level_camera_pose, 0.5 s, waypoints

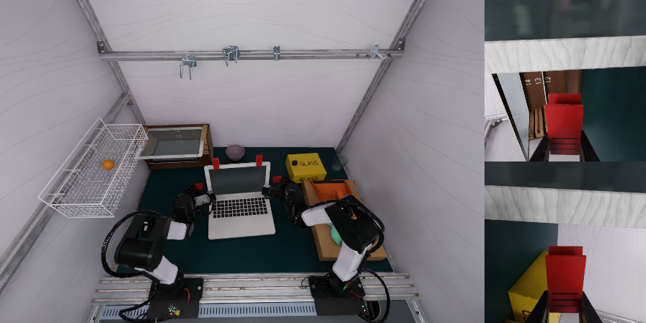R 197 779 568, -6 24 97, -5 -97 24, 26. L -240 786 526, -9 25 96, -2 97 -26, 27. Camera 890, 0 75 66, 100 0 0
R549695392494524597495403524026 L440696381491525596498597474027

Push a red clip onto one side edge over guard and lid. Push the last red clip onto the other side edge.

R545691391491518598498402518000 L444692383491518598501598482000
